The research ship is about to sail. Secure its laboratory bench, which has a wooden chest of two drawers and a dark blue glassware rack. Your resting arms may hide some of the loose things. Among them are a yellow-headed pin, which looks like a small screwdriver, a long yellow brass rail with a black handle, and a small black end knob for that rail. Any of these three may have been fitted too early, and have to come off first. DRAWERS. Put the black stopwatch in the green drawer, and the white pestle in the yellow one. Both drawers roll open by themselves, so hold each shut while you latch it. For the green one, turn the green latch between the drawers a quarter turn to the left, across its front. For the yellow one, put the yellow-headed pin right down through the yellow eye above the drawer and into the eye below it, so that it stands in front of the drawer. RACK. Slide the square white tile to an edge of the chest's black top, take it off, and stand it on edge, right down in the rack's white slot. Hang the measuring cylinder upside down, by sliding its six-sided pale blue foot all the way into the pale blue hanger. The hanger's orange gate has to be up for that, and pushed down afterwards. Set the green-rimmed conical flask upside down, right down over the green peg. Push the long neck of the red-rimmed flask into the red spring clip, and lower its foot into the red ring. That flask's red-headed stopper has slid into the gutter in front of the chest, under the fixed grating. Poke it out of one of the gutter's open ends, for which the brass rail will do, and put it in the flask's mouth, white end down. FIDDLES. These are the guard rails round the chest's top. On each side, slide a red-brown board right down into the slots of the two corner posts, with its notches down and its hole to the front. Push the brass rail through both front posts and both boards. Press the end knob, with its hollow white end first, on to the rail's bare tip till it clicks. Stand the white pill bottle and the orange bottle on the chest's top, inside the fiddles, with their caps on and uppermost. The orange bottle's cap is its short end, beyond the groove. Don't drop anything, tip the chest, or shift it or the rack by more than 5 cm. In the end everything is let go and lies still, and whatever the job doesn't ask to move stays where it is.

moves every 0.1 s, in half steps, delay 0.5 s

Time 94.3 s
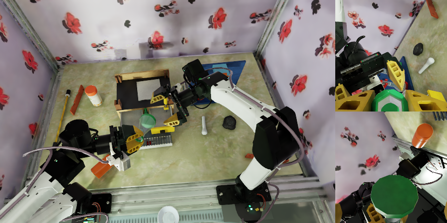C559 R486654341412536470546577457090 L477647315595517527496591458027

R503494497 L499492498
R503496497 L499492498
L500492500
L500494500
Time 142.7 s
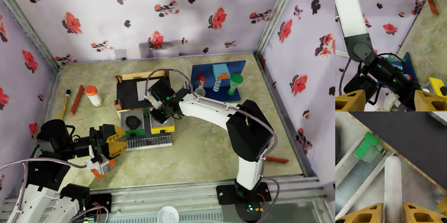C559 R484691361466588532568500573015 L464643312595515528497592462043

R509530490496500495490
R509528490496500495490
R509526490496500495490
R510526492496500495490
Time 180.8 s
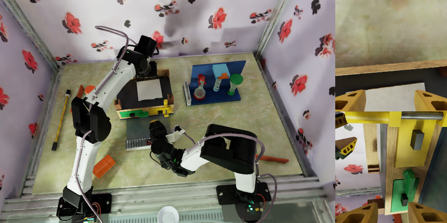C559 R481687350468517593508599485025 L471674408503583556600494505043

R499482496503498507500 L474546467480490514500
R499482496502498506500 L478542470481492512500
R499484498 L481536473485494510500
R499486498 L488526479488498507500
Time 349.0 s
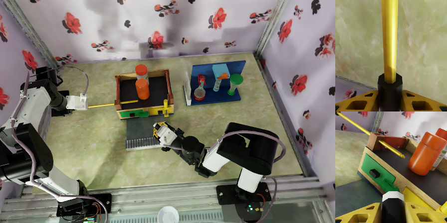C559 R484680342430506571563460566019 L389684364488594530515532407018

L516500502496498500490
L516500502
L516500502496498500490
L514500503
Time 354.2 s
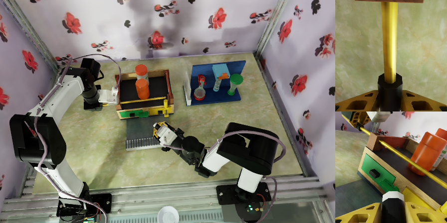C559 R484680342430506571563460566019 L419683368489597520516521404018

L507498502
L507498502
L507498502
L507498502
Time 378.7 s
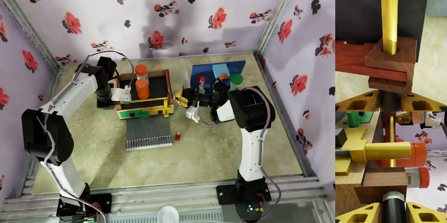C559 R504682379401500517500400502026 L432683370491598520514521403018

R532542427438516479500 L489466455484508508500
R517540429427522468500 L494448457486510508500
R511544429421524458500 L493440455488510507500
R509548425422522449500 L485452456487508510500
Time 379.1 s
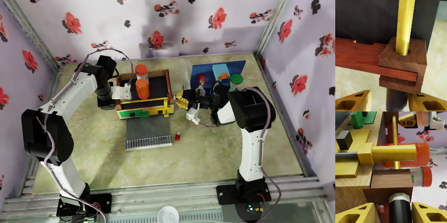C559 R505684376402501520499400504031 L432682371491597522519523405032

R510560417421520441500 L477468458487508511500
R519562411422518432500 L469488460486506514500
R524550413427518423500 L466500462486506514500
R530534413435514412500 L465504464486506514500
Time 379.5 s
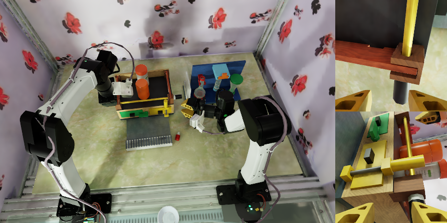C559 R510686368405516528492405529031 L436675372495597525518525405032

R536526406440510403500 L465504466488506513500
R540518405448504394505 L465504466489506515500
R546512404452500390505 L463504467489506515500
R538516416460496391500 L463504467489506515500
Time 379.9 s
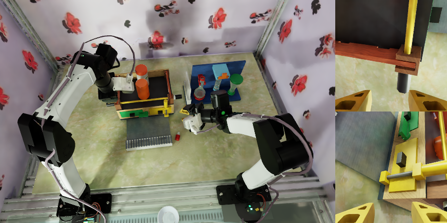C559 R510691359418549528475424560031 L439669372497597526518526405032

R533520425465492394500 L465504471489506515500
R523536437475490415500 L471502475491506514500
R513544452482488438500 L476504482494504511500
R521548460483492462500 L480504488497502508500
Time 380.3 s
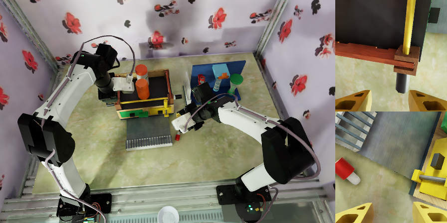C559 R508690352448583518450453573034 L439669371497597525518525405032

R520542469485496478500 L486504497
R518520474487498488500 L494502502
R516510474488500492500
R514510475487500494500
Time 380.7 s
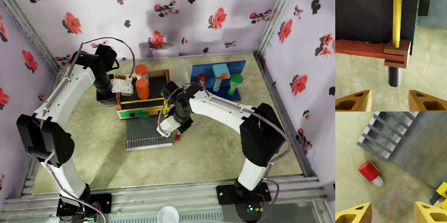C559 R504694345490599507431488571036 L437668368495598521514522403032

R513510473487498494500
R513510473487498494500
R513510473487498494500
R514508475487498494500
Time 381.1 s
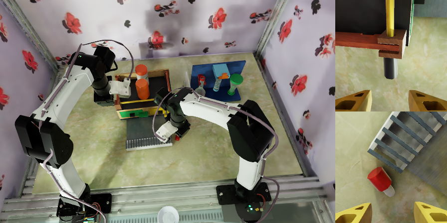C559 R504698345497600506430494571036 L435669367492598520513521403032

R514508475489498494500
R511508479490498495500
R506504483492498497500
R500502489494498500500
R498500494
R495498498
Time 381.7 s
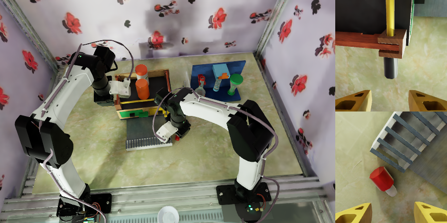C559 R505698344499600505430495571036 L435669367492598520513521403032

R496498500
hold
hold
hold
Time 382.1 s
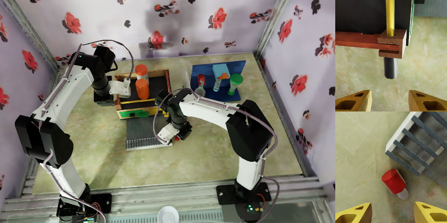C559 R507699342501600502430500571036 L435669367492598520513521403032

R499498503
R499498503
hold
hold
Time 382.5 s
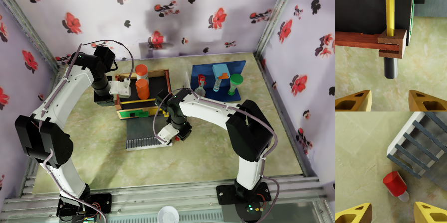C559 R506699341500600500430500571036 L435669367492598520513521403032

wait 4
R496504506
R493510509503500503500
R491522510
R490532513506500504500
R491542510506500504500
R495542509
R493534509
R491528510
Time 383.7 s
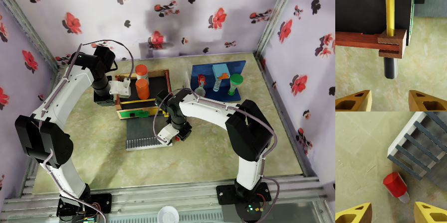C559 R506700341501600500429500571036 L435669367492598520513521403032

R493524509503500503500
R497526508
R498524505
R499522503502500499500
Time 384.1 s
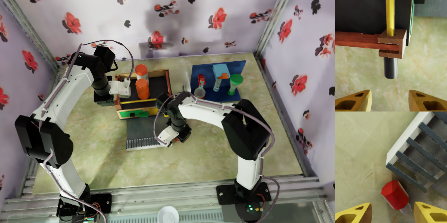C559 R506705341500600500429500571036 L435669367492598520513521403032

R501518502
R499516503
R500512504
R500510504
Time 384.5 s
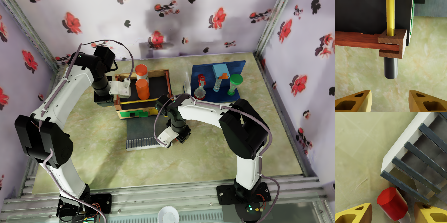C559 R506707342500600501429500570036 L435669367492598520514521403032

R500510504
R500510504
R500508504
R500508504
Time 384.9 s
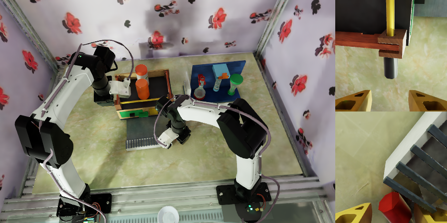C559 R506709341501600500429500570036 L435669367492598520514521403032

R500504504
R501504502
R501500502
hold
hold
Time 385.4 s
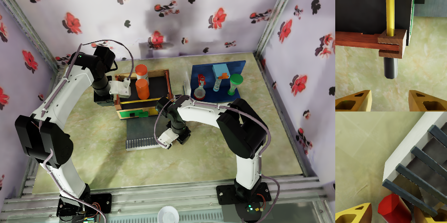C559 R506710341500600501429500570036 L435669367492598520514521403032

R503500501499502498464
R503500501499500498464
R501500502499500498474
R501500502500500500473
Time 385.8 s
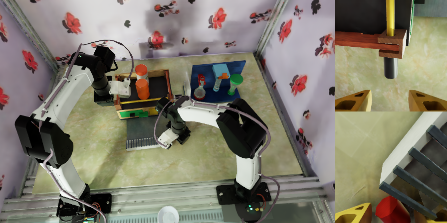C559 R506710342500600501429499570036 L435669367492598520514521403032

R501500502500500500473
hold
hold
hold
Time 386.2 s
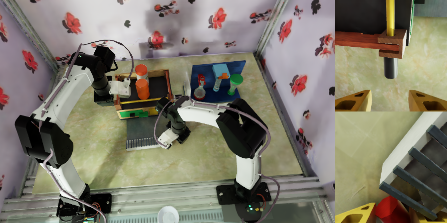C559 R506710342500600501429499570027 L435669367492598520514521403032

hold
R507496502499500498490
R512490502497500497490
R517480506499506496490
R524468512499514496490
R530464516500538500490
R529460519501560504490
R529464514504578505490
R530464510507586506490
R526472505507572508490
R522480502507554508490
R512492504507532506490
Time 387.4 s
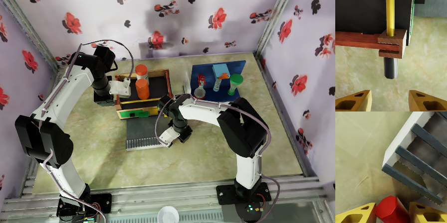C559 R509710343502600499435502576027 L435669367492598520514521403032

R504500509509516507490
R499498509509510507490
R502500506507506506490
R502500506507506506490
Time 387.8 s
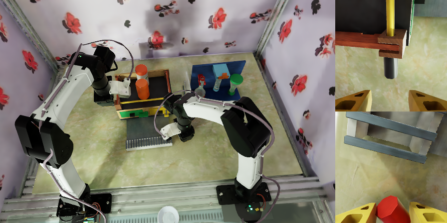C559 R514709343502600498467502594027 L435669367492598520514521403032

R502500506506506504490
R502500506506506504490
R502500506504506505490
R502500506504506505490
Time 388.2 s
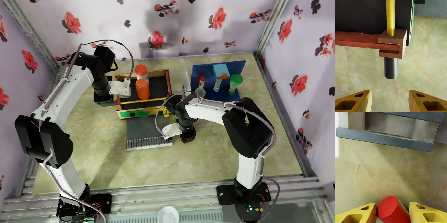C559 R514710343502600498471502596027 L435669367492598520514521403032

R502500506504506505490
R502500506506506504490
R502500506506506504490
R494490502506504509490
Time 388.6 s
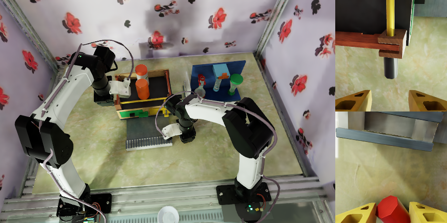C559 R514710343502600499471502596027 L435669367492598520514521403032

R485480500503502512490
R487480499504502511514
R488480503506502510512
R497476503506500504511
R507470502506500500500
R514462503510484487500
R519454505515470477500
R512452508522450468500
R501456508526434462500
R494464502525430460500
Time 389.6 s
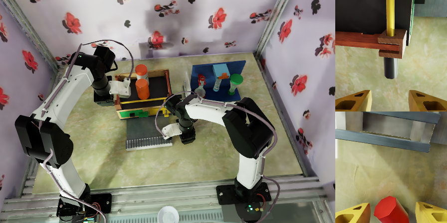C559 R514710343501600499471501596038 L435669367492598520514521403032

R494470500525432460500
R497478499518452469500
R499484498511468479500
R505484502508484486500
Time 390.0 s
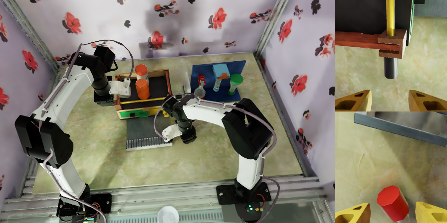C559 R515707343513599508453499589038 L435669367492598520514521403032

R506484504505490491500
R506484504504494494500
R505486502502496495500
R505486502
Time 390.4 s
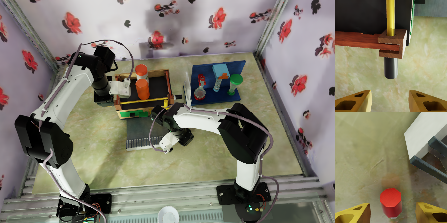C559 R512706341523595521430500572038 L435669367492598520514521403032

R504486500
R503486501
R501488502
R501492502
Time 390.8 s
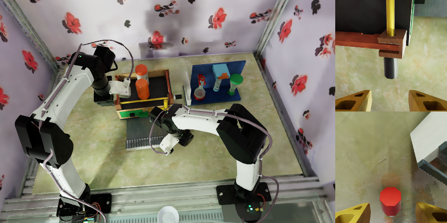C559 R512706342524594523429501570038 L435669367492598520514521403032

R500494500
R498496501
R498496501
R498496501
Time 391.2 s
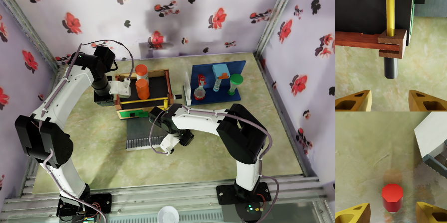C559 R513705342526594523428502569038 L435669367492598520514521403032

R498496501
hold
hold
R498496501
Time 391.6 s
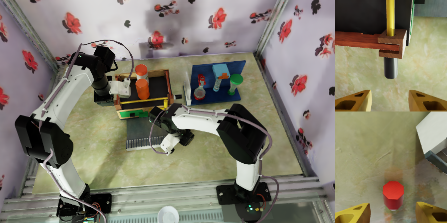C559 R513704342526594524428503569038 L435669367492598520514521403032

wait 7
R497502503
R497506508501500504500
R500516511
R499522513503502503500
R498524512
R504530509
R509534507
R515540505
R515538505
R517536506
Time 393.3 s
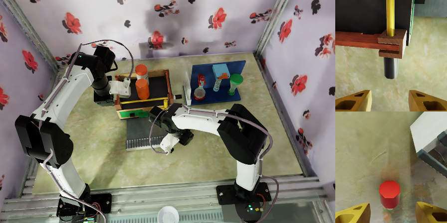C559 R512704342525594525427501569038 L435669367492598520514521403032

R519534503496502495500
R519534503496502495500
R516530502496502495500
R515530500496502495500
